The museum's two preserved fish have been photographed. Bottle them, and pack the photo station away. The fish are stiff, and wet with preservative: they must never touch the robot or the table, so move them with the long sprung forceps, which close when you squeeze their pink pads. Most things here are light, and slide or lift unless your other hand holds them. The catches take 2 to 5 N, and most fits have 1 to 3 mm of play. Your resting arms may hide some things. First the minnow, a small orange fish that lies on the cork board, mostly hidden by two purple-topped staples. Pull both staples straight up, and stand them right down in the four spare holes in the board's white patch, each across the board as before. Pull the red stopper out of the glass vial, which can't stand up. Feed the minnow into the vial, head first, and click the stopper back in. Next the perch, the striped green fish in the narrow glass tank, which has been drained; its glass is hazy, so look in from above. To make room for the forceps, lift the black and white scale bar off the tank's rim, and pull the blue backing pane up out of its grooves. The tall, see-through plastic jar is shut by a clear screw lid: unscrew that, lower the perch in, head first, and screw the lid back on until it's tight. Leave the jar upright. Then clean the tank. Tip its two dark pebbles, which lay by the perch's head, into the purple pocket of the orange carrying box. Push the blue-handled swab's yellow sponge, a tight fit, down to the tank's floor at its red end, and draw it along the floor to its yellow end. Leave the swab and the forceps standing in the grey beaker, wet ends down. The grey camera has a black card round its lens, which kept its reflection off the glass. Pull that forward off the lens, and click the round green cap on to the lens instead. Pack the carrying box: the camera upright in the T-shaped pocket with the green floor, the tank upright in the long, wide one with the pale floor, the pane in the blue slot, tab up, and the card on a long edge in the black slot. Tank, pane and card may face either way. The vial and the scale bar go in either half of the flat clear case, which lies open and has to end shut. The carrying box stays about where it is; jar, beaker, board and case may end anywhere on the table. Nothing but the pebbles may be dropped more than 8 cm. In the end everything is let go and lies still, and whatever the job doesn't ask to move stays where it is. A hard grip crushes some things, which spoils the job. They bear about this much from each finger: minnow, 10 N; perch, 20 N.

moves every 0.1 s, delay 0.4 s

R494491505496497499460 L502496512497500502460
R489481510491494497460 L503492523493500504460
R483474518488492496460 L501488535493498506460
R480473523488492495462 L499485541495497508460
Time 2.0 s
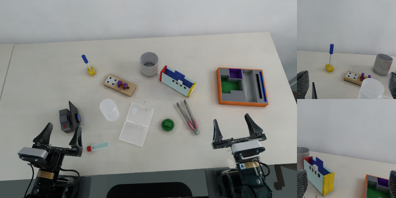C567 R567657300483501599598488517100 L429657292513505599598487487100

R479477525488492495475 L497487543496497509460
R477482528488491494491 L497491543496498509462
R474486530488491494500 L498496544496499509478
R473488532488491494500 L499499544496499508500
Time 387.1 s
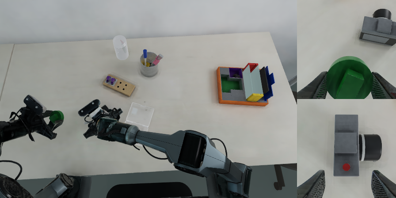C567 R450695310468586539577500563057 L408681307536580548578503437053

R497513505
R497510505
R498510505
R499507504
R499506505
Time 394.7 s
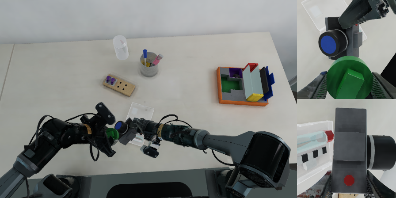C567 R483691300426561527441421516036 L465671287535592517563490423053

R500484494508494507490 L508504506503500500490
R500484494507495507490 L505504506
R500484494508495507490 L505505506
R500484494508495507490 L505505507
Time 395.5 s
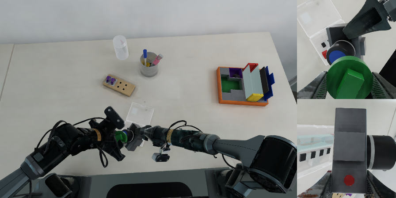C567 R489690295421556524441420493036 L472672285537591519564490424053

R496485500502499507490 L503501506
R496487500502500506490 L503501506
R496487500502500506490 L503501506
R496487500501500506490 L502500506
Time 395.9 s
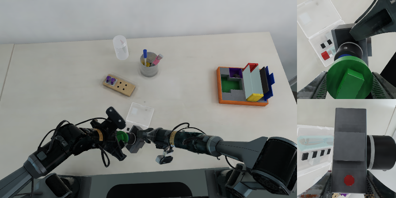C567 R490689293419555523442420486036 L473673285537591519564490424053

R496489501501500506490 L502500505
R497493501500501504490 L501500503
R499496501
hold
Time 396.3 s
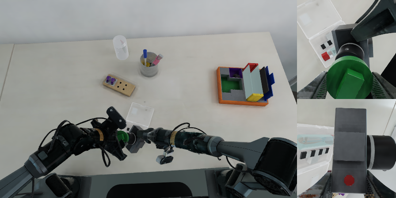C567 R490688293418553523443419484036 L473673286537591520564491424053

hold
hold
hold
L502500500500500498490
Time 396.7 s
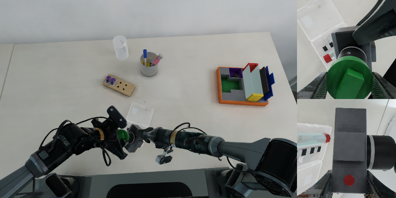C567 R489686293416549523447417484036 L473674287536591521564492423053

L505500501500500496490
L506503501
L506506500
L505507500
L503508500
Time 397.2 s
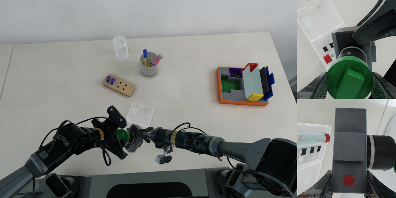C567 R489686293416549524447417485036 L473674287537590521564492423053

L500507499500500498490
L497507499500500497490
L497505499500500495490
L496504499500501494490
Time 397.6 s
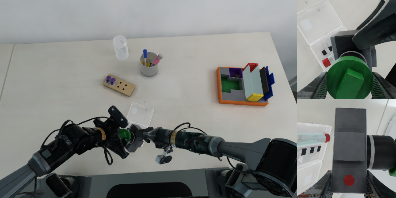C567 R489686293416549524447417485036 L475675288538590522564491424053

L497504500500501489490
L498506499500502484490
L499506500501502483490
L500506500501502484490
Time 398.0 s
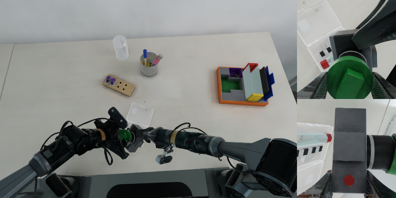C567 R489686293417550524446417485036 L475677288542588522563489423053

L503506499501502489490
R498498500 L506506499501501494490
R498498500 L507509500
R498498500 L506511501
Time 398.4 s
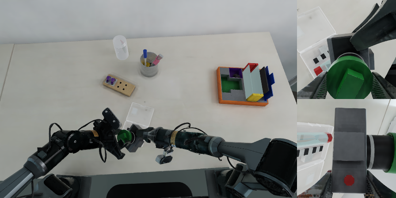C567 R490686293417550524446417485036 L475679288556580522559479422053

R497497500 L506510501
R497497500 L504507500
R496495499 L504507500
R495494499501498503490 L505508499
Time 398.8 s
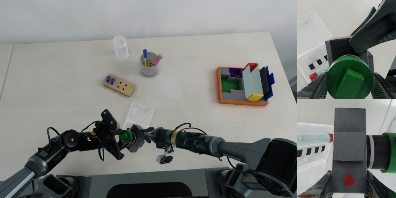C567 R490687293417551524445418486036 L476681288562575522557476421053

R494494499501498503490 L506509499
R493492499501498503490 L506509499
R492490498502498504490 L504507499
R491488498502498505490 L503505498
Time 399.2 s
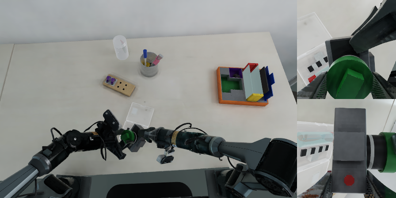C567 R491688294419553525443419487036 L478683289562575523557477421053

R490486498502497506490 L502503498
R489486498502497506490 L502503498
R489486498502497506490 L502502498
R489486498502498506490 L502502498
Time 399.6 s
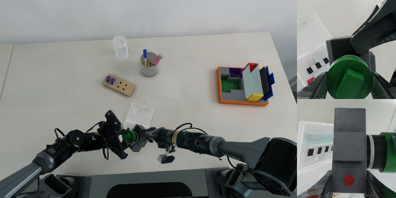C567 R493690294420555525441420488036 L479685289562575523557477421053

R489486498502498506490 L502502498
R489486498502497506490 L502502498
R489486497502497506490 L497497497
R489486497501497506490 L493491496
R489486498501498506490 L490486496
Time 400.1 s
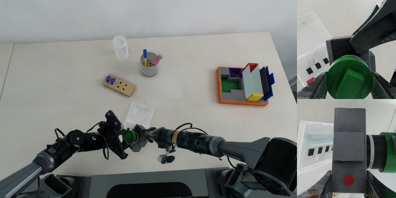C567 R493690294420555525441420487036 L479685289562575523557477421053

R492489498501498505490 L489484496
R496494499 L493489497
L496495497
R502502501 L498498497
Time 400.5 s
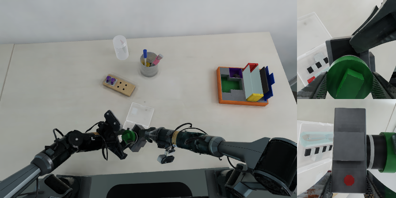C567 R491689294419553525443419486036 L478683289562575524558477422053

R502502501 L499499498
R502502501 L499499498498501500521
R503502501 L500499498498501500521
R503502501 L500499499499500500517
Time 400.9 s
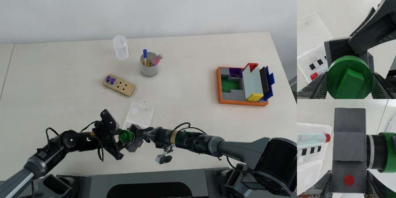C567 R489686293416549523447417485036 L476680288562575523557477421053

R506509501499502496490 L501499498
R507512502498502495490 L501499499
R507512501498502495490
R506510501498502496490
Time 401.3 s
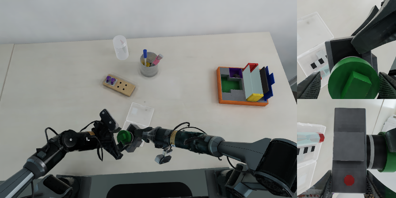C567 R488684293414546523450415483036 L475680288562575523558477422072

R504507500499501497490
R503505500
R502503500
R501502500
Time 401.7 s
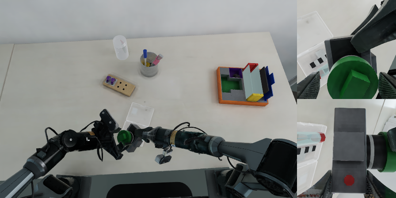C567 R488684293415548523448416483036 L475680288562575522558476422073

hold
hold
hold
R509500505497505499490 L493491498
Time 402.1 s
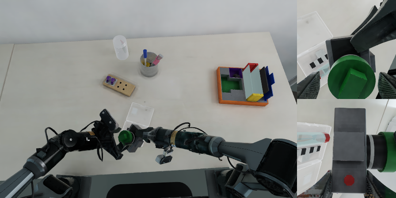C567 R489686293416549523446417484036 L475680288562575522558476422073

R519499510495510498490 L486483495
R530498515491517497490 L476484497501499503500
R536497519490521497490 L468490500502497507500
R536498519489521497490 L466506508504495513460
R535499517490521498490 L466517515506493516460
R527499512492516499490 L474519516506494514460
R526500511493515499490 L473521521508493514460
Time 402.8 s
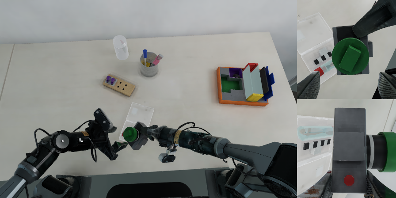C567 R495686296421554530442419495036 L471675287561576524558477422073

R527500513492517499490 L470524523509492515472
R523500511493514500490 L475521519508493513490
R526501511493516500490 L474522521511494514500
R528501511492518501490 L473523524513494515500
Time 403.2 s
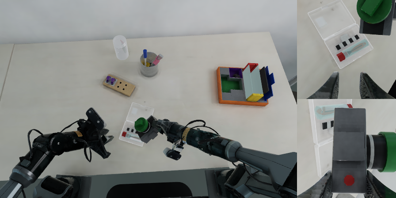C567 R506686301431560540440421516036 L461678290548583530565490424018

R522500509494514500490 L480518520511496511500
R524500510493516501490 L489518521514500508500
R527500511492519501490 L497521522517504506500
R531501512491522502490 L509525519519510502500
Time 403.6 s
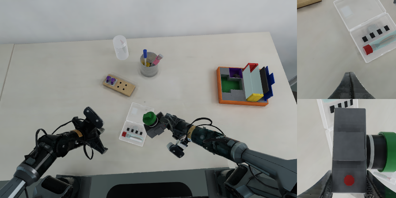C567 R514687305439565546443424532036 L452685296532586541570508429000

R533501513491523502490 L521525515519515498500
R532500513492524503490 L534519505513519492500
R531500512492524503490 L540514496508521488500
R529498513493524503490 L544511485501522485500
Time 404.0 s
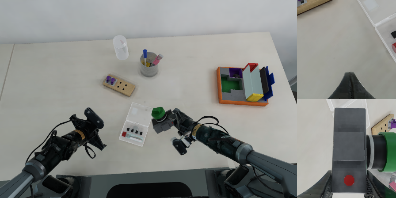C567 R522688308449569551450428549036 L447692302522582553569526432000

R528496514493524504490 L543510476496522485500
R528495515495524503490 L540509470492521486500
R528494515495524503490 L537508467490521486500
R528494515496524503490 L533508464489521487500
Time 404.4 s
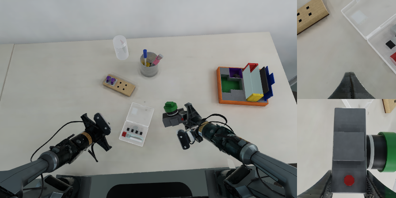C567 R533690312462575554467434568036 L456699305537573558556532423000

R528494514496523504490 L531506462488521487500
R528494514495524505490 L528505462488520487500
R527495513495523504490 L525504463487519488500
R526495512494524505490 L517501475491513491500
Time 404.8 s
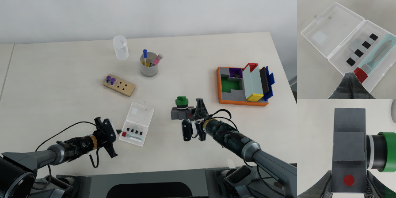C567 R541691316474579556489440579036 L468703298559570541540519410000

R525497512494524505490 L510499486495507494500
R525497512494524505490 L505498493497503496500
R524497512494524506490 L503497496498501497500
R523496512495524506490 L503497497498501497500
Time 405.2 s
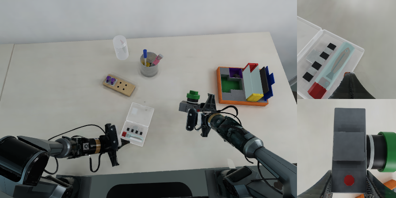C567 R550689320485581557513445582036 L477706288573566519522504402000

R523496512495524507490 L503497497499500497500
R522495513495524507490 L503498497
R522495513495523507490 L501499497
R521495513495523507490
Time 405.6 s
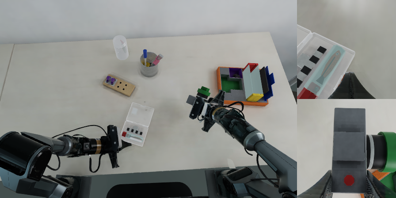C567 R557689323495584554538452579036 L478706286575565515518501402000

R521495514495523507490 L499501499
R520495515495523508490
R520495515496523508490
R520495516496523509490
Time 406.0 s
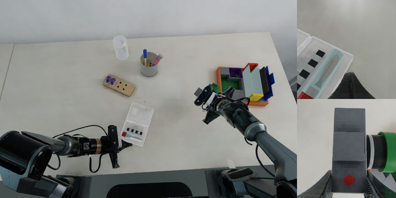C567 R564688327501587549562461568036 L479705286577563514518500402000

R520494517496523509490
R520494518497523509490
R519494519497523509490
R520494521497522510490
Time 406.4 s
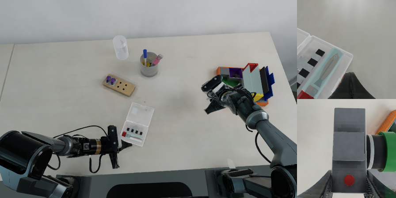C567 R570687332505590544581471551036 L479705285576563515519500402000

R520493522498522510490
R521493524498522511490
R521493524499521511490
R515495516499514508490
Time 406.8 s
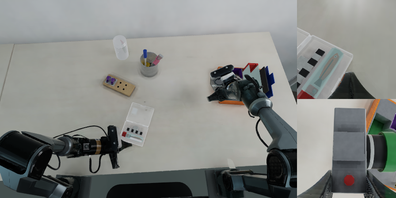C567 R576686338506592539594481529036 L479705285576563515519500402000

R513498513499511506490
R513501512499509505490
R511501510499507504490
R511504505500504502490
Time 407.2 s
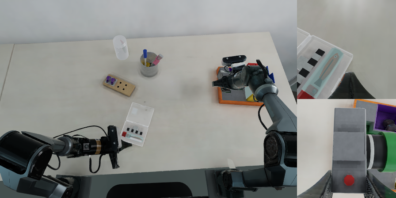C567 R582684347504593536600494506036 L479705285576563515519500402000

R509506502
R509507501
R508507501
R507507500
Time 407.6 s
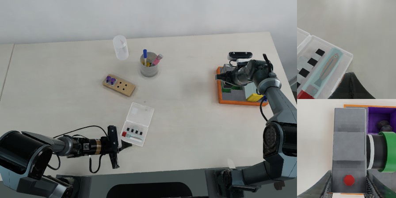C567 R585685350502594535600500496036 L479705285576563515519500402000

R505508500
R505508501
R504508501
R504505500
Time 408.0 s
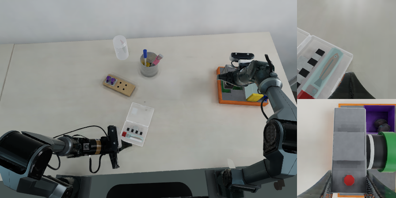C567 R587688351501594535600501494036 L479705285576563515519500402000

R503502500
R503500500
R503500501
R503500500
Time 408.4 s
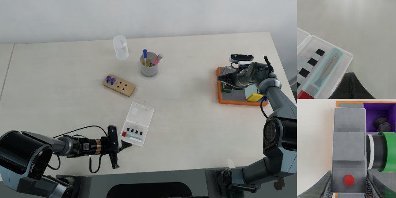C567 R587690351501594535600501494036 L479705285576563515519500402000

R503500500
R502499500
hold
hold
hold
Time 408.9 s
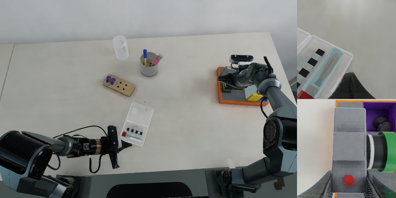C567 R588691351501594535600501494036 L479705285576563515519500402000

R501501500
R501502500501500500490
R501503500
R500504500502500500490
R498504500
R497504501
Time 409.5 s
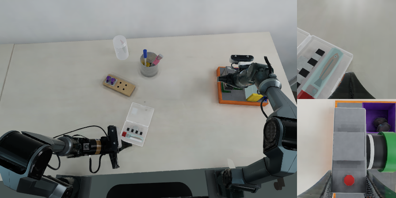C567 R588691351501594535600501495036 L479705285576563515519500402000

R497503501
R497502501
R500503500
R503503500
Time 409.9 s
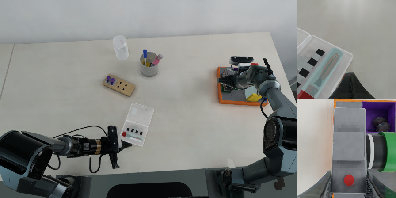C567 R588692350502593536600500495036 L479705285576563515519500402000

R502503500
R501503500
R498504501
R496507501
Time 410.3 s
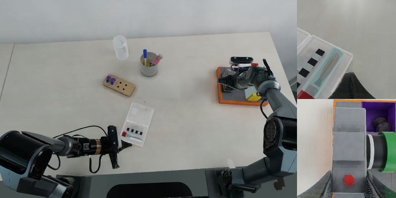C567 R588693350502593537600500495036 L479705285576563515519500402000

R497507503
R498506505
R498506505
R497506504501500500490
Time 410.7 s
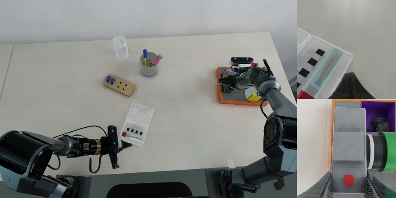C567 R589694351502593537600500495036 L479705285576563515519500402000

R497504503503500500490
R497503503504500500490
R497504501
R497505501503500500490
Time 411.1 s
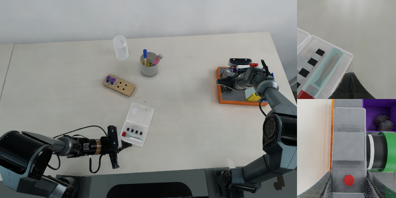C567 R589696351502593536600500495036 L479705285576563515519500402000

R499503501
R502503501
R502502501
R500502501502500500490
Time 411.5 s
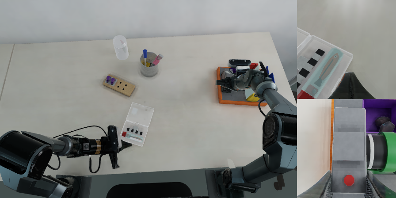C567 R589698351502592538600500495036 L479705285576563515519500402000

R500504500504501500490
R499506499506501500490
R499506499508500500490
R498504499508500500490
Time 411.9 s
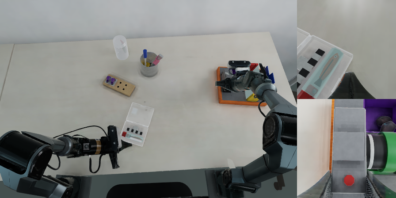C567 R589699351502592540600500496036 L479705285576563515519500402000

R499501500506500499490
R499499501503501500490
R499497501
R499497500
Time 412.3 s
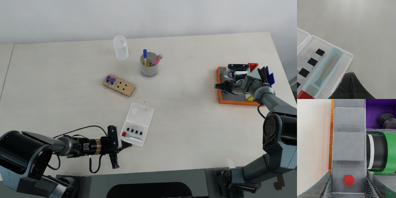C567 R588702350502590544600500496036 L479705285576563515519500402000

R499497500
R499497500
R499497500
R499497501
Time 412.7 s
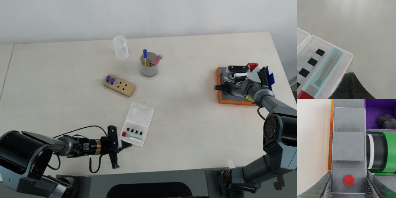C567 R588702350502588547600500495036 L479705285576563515519500402000

R499498501
hold
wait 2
R500502500501500500490
R500503499502500500490
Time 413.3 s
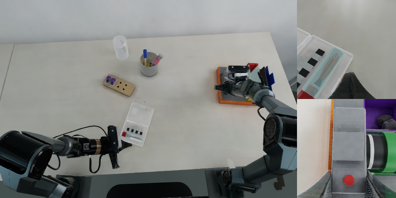C567 R588702350502588548600500495036 L479705285576563515519500402000

R500503499
hold
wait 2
R501500501501499499515
R501500501501499499515
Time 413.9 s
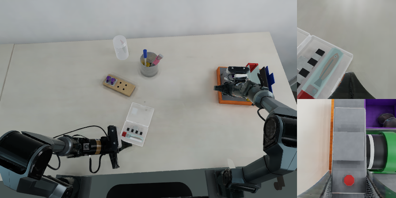C567 R588702350502587548600501494036 L479705285576563515519500402000

R500500500500499499513
R499504498
R499505496
R499505496
